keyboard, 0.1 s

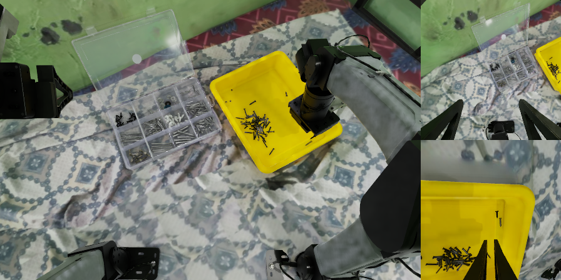R 253 549 239, 23 97 -5, 47 -15 -87, 13. L -275 305 191, 0 87 49, 100 0 0, 92. Camera 622, -1 94 35, 100 1 0

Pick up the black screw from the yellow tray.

R> d7 f4 w3
